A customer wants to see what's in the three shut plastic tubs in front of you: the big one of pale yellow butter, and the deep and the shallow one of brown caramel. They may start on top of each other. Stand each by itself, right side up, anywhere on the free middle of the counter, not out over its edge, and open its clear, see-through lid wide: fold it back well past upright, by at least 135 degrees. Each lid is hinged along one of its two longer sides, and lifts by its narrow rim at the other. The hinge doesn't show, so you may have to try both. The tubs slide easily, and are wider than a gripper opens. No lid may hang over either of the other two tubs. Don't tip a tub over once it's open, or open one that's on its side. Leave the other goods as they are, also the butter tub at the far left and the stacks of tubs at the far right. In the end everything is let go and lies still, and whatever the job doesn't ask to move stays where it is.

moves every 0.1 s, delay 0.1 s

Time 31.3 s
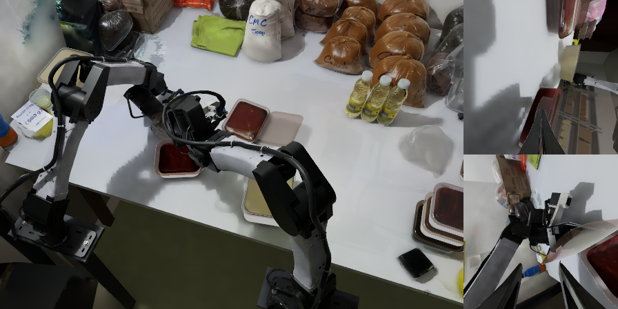C557 R467700413455543578520590461050 L471734411570545445536411474000

R502516517 L475494517502492503500
R502519514499500497500 L467491524502489504500
R502521513499500497500 L462491530504487505500
R502523513499501497500 L461493530504487506500
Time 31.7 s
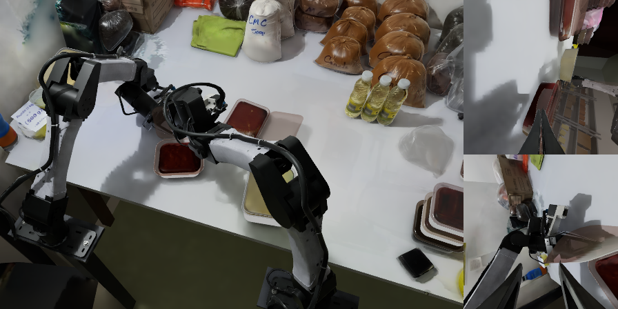C557 R467701418455543578520590462050 L464731416574547452541412477000

R503524513499500497500 L461495527503488507500
R503526513499500497500 L461494526502488507514
R503527513498500497500 L461493526502487507506
R503528513498501497500 L463493524503487506500
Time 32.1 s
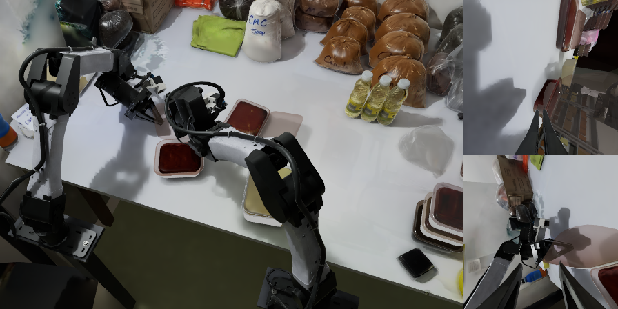C557 R467704421455542578520591462050 L452728424578552464548415481008

R503529514498501497500 L465485518502487506504
R504531515498500497500 L467477513501486505509
R504531513498500497500 L472477510501488504505
R504533513498500496500 L476472505501488503517
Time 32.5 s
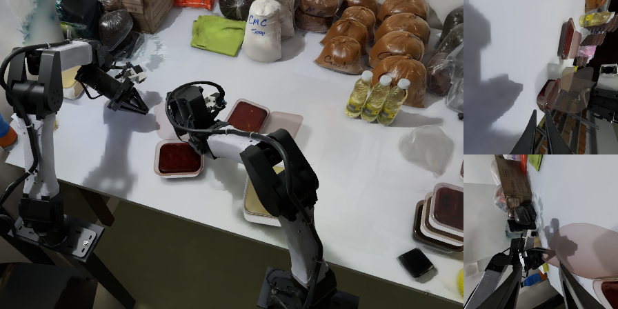C557 R467707425455542579519591463050 L442720428580555477554417486011

R503533513498500496500 L479471500499488503517
R504534513498500496500 L480470498499488502508
R504530509497500497500 L485478500499490502500
R504525505497500497500 L486483500498491502517
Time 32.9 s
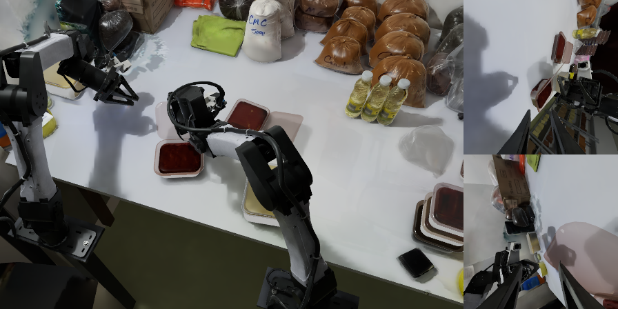C557 R467712429455542579519591463050 L438709428581557487556418490028

R504521503498500497500 L488487499497492501517
R504521502498500497500 L487487500498492501508
R504521502498500497500 L488487500498493501500
R504519501497501497500 L490490500498494501500
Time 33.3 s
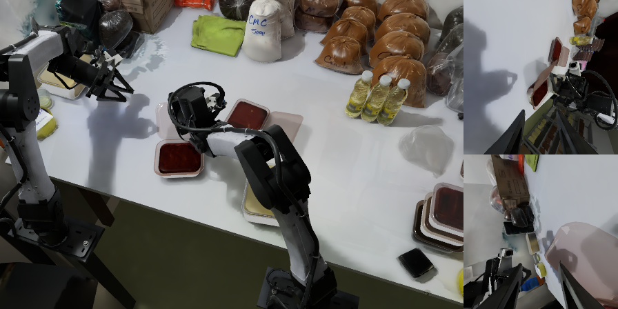C557 R467714429455543579520590462050 L435704427582557492557418494044

R502513500498501498500 L491493500498495501500
R501507499 L491495500498496501500
R501504499 L491495500498496501500
R501503499 L491494501499496501500
